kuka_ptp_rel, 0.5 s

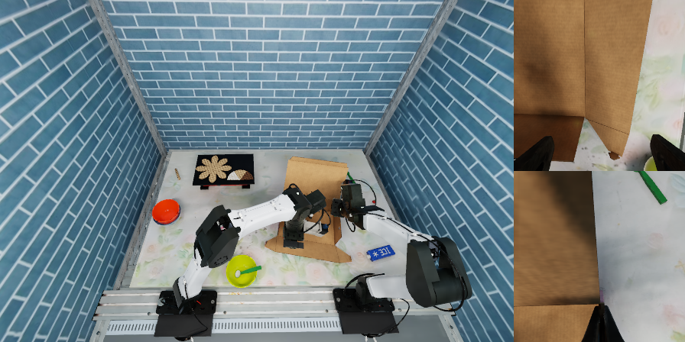R joints 8 77 39 -14 11 15, 338 -289 89, 61 -11 -78, -18 -98 -1, 5. L joints -61 119 105 -70 1 36, 200 -71 117, 4 -10 -99, -99 13 -5, 92. Camera -135 77 889, 64 -2 -77, -1 -100 1

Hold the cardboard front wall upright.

R: GRIP(0.0)
L: PTP_REL {A1 -0.24, A2 0.60, A3 -3.88, A4 3.50, A5 -0.24, A6 0.75}
